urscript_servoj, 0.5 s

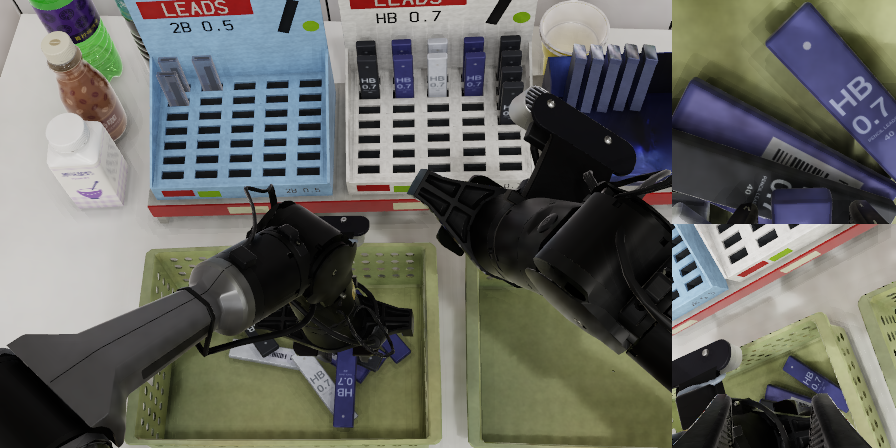R joints 50 92 -95 -14 64 76, 305 -15 267, 49 30 -82, -27 -84 -47, 25. L joints -38 104 -68 -2 56 -36, 278 102 35, -2 -7 -100, 4 -100 6, 30. Camera -3 -3 879, 44 14 -89, 10 -99 -10
servoj([0.8771, 1.5985, -1.6625, -0.2481, 1.1214, 1.3243]) # right
rq_move(191) # right
servoj([-0.6596, 1.8131, -1.1953, -0.0346, 0.9807, -0.6256]) # left
rq_move(179) # left

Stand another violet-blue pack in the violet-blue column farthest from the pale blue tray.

servoj([0.8977, 1.5772, -1.6483, -0.2673, 1.1054, 1.3423]) # right
rq_move(192) # right
rq_move(225) # left
